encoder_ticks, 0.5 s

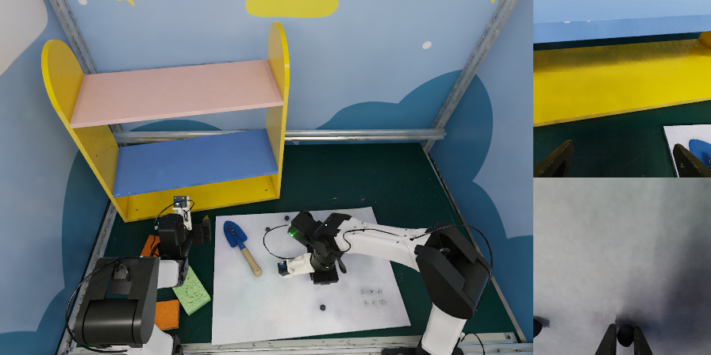R joints 48 106 68 -53 0 -46, 218 -71 25, -1 -1 -100, 100 6 -1, 13. L joints -2 89 24 39 1 -1, 388 295 68, 89 -4 -46, -3 -100 3, 92. Camera -123 97 875, 64 -3 -77, -3 -100 2
2594,3252,2825,1442,2047,1520,13,2029,3063,2316,2487,2064,2038,92

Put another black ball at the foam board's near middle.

2594,3252,2823,1444,2047,1523,28,2029,3063,2316,2487,2064,2038,92
